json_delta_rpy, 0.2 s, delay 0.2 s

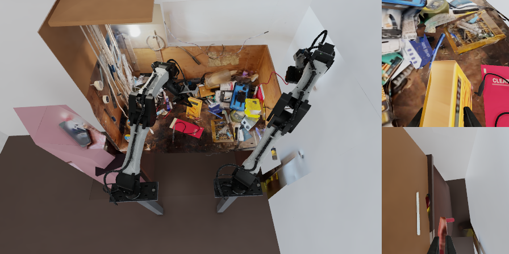R 453 -512 190, 54 8 -84, -10 -98 -16, 7. L 418 -46 88, -29 -71 -65, -93 36 2, 39. Camera -193 -33 889, 50 0 -87, -4 -100 -2

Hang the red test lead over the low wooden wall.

{"right": {"position": {"x": -0.1, "y": 0.7, "z": 0.1}, "rotation": {"roll": 0.2, "pitch": 0.2, "yaw": 0.0}, "grip": 0.00}, "left": {"grip": 0.34}}
